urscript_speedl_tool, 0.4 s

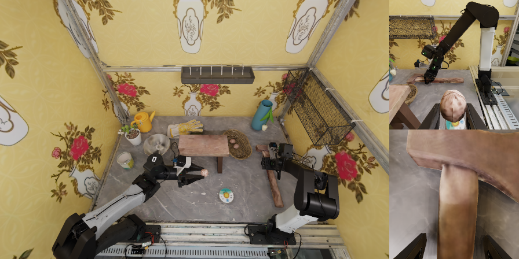R 416 869 445, 1 88 48, 100 0 -3, 65. L 13 615 275, 100 2 -1, -1 0 -100, 28. Camera 890, -2 77 63, 100 2 0

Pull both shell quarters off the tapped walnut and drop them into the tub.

speedl(in_tool([0.004, -0.022, -0.053, 0.11, -0.08, 0.07]), a=5) # right
rq_move(68) # right
speedl(in_tool([-0.005, 0.001, -0.001, 0.00, -0.01, -0.01]), a=5) # left
rq_move(204) # left
